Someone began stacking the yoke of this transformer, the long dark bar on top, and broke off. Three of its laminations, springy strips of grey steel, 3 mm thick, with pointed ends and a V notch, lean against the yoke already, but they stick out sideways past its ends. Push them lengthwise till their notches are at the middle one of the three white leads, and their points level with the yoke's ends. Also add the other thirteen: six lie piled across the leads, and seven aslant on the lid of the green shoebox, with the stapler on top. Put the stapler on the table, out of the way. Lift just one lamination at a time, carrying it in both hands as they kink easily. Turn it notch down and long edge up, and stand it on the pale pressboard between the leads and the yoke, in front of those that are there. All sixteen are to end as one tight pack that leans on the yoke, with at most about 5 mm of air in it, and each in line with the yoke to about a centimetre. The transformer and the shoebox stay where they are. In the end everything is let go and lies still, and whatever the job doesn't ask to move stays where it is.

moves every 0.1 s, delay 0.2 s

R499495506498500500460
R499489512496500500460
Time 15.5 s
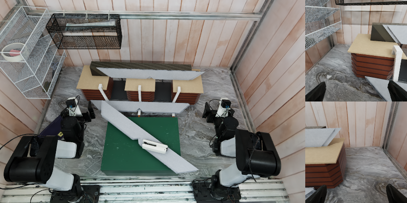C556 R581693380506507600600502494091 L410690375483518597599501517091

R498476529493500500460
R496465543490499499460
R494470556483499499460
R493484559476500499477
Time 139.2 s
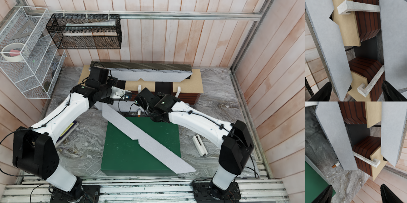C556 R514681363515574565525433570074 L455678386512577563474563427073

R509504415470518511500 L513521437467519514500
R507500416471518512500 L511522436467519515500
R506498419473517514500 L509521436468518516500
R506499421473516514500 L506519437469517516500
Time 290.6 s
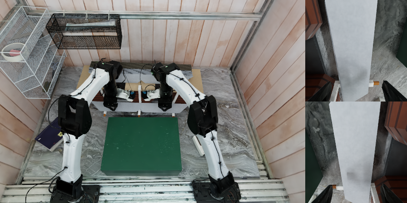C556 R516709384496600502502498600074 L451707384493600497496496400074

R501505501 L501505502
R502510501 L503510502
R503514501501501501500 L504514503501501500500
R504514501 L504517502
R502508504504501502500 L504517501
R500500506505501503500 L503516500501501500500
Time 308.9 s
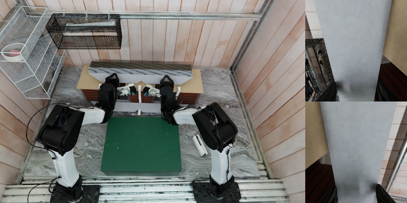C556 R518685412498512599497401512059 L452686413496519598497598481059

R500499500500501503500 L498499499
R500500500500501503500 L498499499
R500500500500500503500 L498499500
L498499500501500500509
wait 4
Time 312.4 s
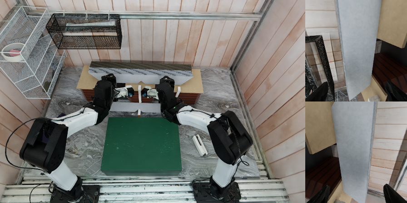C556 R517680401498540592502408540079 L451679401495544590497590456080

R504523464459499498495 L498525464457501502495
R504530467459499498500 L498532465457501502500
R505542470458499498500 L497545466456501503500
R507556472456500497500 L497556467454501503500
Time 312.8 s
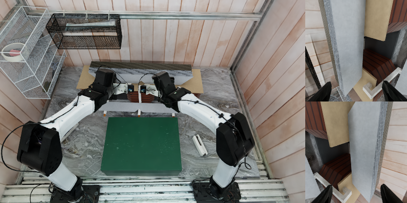C556 R515679395494563577503423563074 L452678397496566575497575434074

R509558472456500497500 L495557467454501503500
R507553472457500498500 L494551469456500502500
R504546472458499499500 L495545469457500502500
R504544473459499500500 L496543470458500501500
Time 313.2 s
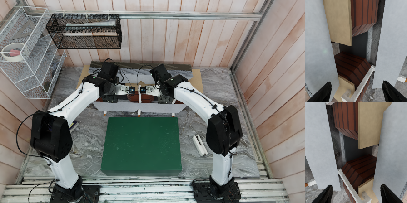C556 R515693392496587549502451587074 L452692393494589546495545411074

R505544473460499500500 L496542470458500501500
R506539474465499499500 L496536470464501501500
R506531475470499499500 L496529470469501501500
R505519476478498499500 L496517471477501500500
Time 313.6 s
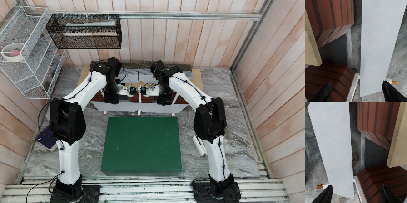C556 R515704391495598521504479598074 L452704392493598516496516401074

R505511478485498499500 L497508475484501500500
R505507481489498498500 L497504479488501500500
R505506485491498499500 L498503482490501500500
R504506487492499499500 L498503484491501500500
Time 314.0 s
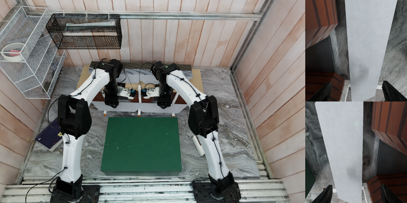C556 R515708388495599510504491599074 L452707389492600505497504400074

R504506488493499499500 L498503486492502499500
R504506491494499499500 L498504488493501500500
R503506494495499499500 L498504491494501500500
R502505497497499499500 L499504493496501500500
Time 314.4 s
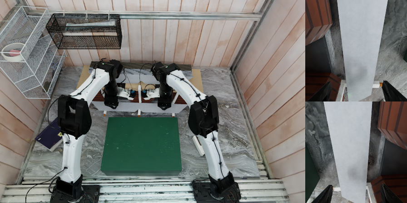C556 R516708385495600505503495600074 L452707387493600501496500400074

R501504499 L500502496
L499501498
hold
hold
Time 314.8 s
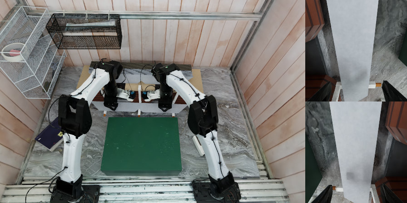C556 R516710384496600502502498600074 L452708385493600497495497400074

hold
hold
hold
hold
L501498501
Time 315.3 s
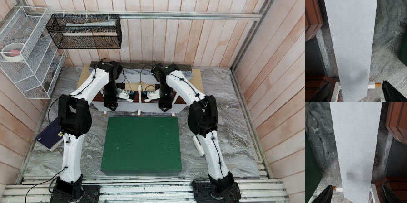C556 R516710384496600502502498600074 L451708385493600496495496400074

L501498502
L501498502
R499505500 L500503502
R499510500501501500500 L499509503
R499513500 L499513503501501500500
R498510502502502501500 L498513504
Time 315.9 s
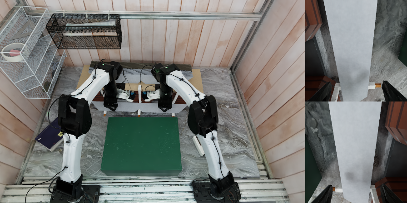C556 R516712384496600502502499600074 L451709385493600497495496400074

R497505504503502502500 L499510505
R497503504503502502500 L499509505
R497500503503502502500 L500508503
R498499502503502501500 L500508501
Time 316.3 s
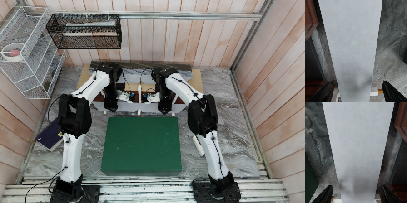C556 R517716384496600501502499600074 L451712386494600498494497400074

R498497502502502501500 L500507501
R499495502502502501500 L499506500
R499494502502502501500 L499506500
R499494502502501501500 L499506500
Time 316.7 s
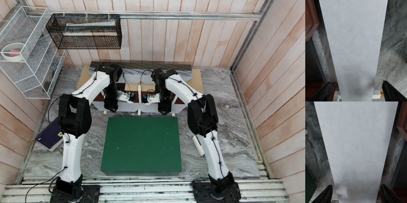C556 R516718384496600502503499600074 L451713386494600498494498400074

R499495501 L499506500
R499496501 L499506500
R500496501 L499506499
R500495500 L499504500
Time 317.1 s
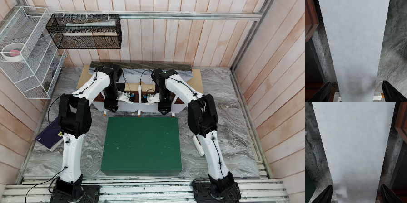C556 R516718385496600502503498600074 L451714386494600498494498400074

R500496500 L499505500
R500496500 L499505500
R500496500 L499505500
R500495500 L499505499
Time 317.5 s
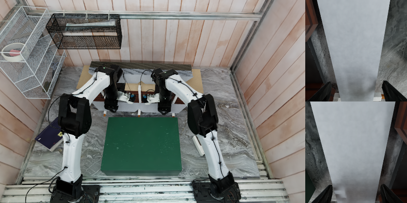C556 R516718385496600502503498600074 L451714386494600499494498400074

R499496500 L499505499
R499496501 L499505499
R500495501 L500504499
R499495501
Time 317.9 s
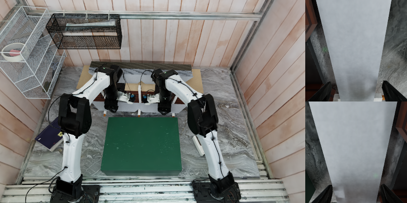C556 R516719384496600502503498600074 L451715386494600498494498400074

R500495501
R500495501
R500495500
R500495500
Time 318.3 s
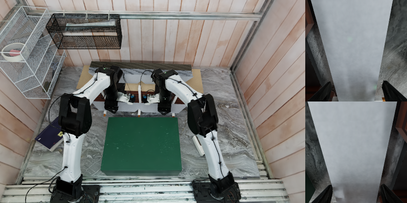C556 R516719385496600502503498600074 L451716386493600497494497400074

R500497500
hold
hold
hold
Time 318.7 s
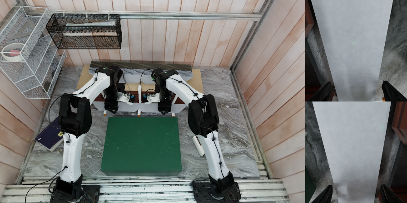C556 R516717385495600504503497600074 L451716386493600498494497400074

R500502500500500500476 L500499500501500500476
R500501500500500500476 L500499500501500500476
R500501500500500500487 L500499501501500500486
R500500500500501500492 L500498501501500500491
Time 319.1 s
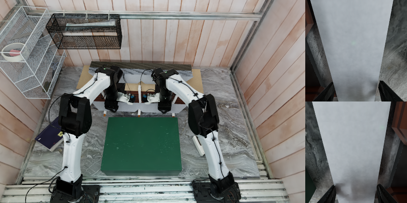C556 R516717385495600503503497600059 L451716386493600497494497400059

R500500500500501500492 L500498500501500500491
R500500500500500500491 L500498500501500500491
L500498500
L500498501
L500498501
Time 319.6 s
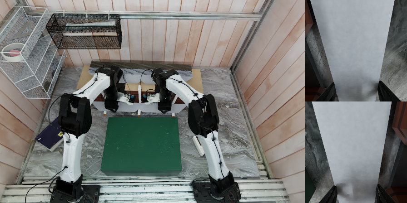C556 R516717385495600504503497600059 L451716386493600498494497400059

L500498500
L500498501
L500498501
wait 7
R500499499 L499496500
R501496499 L499494499
R500487503507501499490 L500485504507500500490
R499478508514502499490 L501476509514500500490
R499464513525503499490 L501461515525500499490
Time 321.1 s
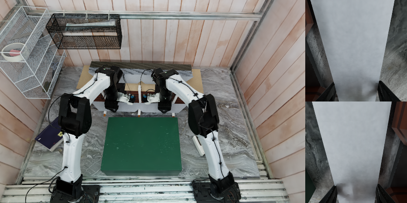C556 R516717385495600504503496600059 L451716386494600498494498400059

R498453520535503499490 L501449521535498498490
R500448520539503498490 L502444521539498497490
R501447520540503497490 L502444520540497498490
R502449520539503497490 L502446519539497498490
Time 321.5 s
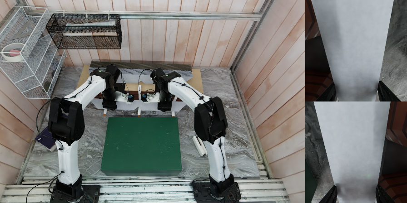C556 R515706384495596527504473596059 L450705385495598521493521402059

R503451518538503496490 L502447519539497498490
R503450517538504496490 L501446518539497498490
R502447517539504496490 L501443518540498498490
R502444518540504497490 L501440519541498498490
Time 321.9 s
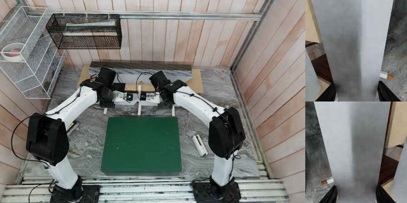C556 R516692384496582556504444583059 L450692385496586552494551414059

R502442520541503497490 L501437521542498497490
R501443531543502498490 L503439531544498497490
R500444541544501499490 L505440541545498496490
R500447551545501499490 L506444550546497496490
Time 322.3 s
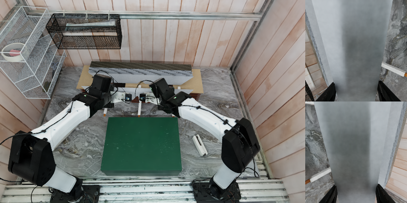C556 R516679386497560580503420560059 L450679387497564577495576436059

R500448555546500499490 L507445554547498495490
R502459554542500499490 L508457553543499495490
R501473550537500499490 L507470548538499496490
R498496537526500500490 L505493536527500497490
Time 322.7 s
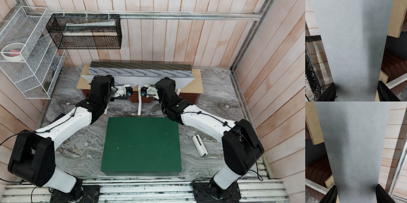C556 R517670399497528596501404528059 L452671400496533594496594467059

R498514527516500500490 L503510526517500498490
R498522517509500500490 L501518517510500498490
R499524513505500499490 L500520513506500499490
R498519510504500499490 L501515510505501499490
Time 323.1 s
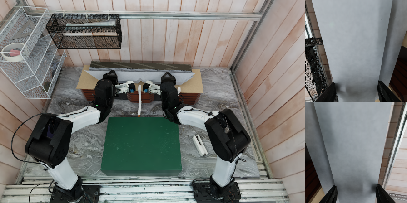C556 R518677408498515599501401515059 L452677408496520598497598479059

R499516510504500499490 L501512509504501499490
R499513509504500498490 L501509509504501499490
R500512509503500498490 L502508508504501499490
R500509507503501498490 L502506507504501500490
